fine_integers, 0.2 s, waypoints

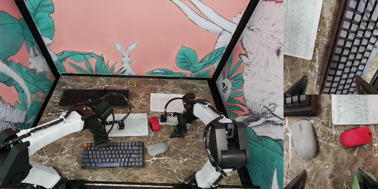R 282 -200 89, -1 48 -88, 100 5 1, 84. L 210 123 107, 6 -19 -98, -95 -32 1, 80. Camera -126 -44 869, 63 0 -77, 3 -100 2
28174,-20035,8933,-18830,-19949,-4986,8399,20972,12310,10688,24490,-17525,2395,8050

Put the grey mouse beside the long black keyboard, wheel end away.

23089,-17599,8837,-16054,-20718,-4715,8468,20944,12317,10698,24479,-17531,2391,8070
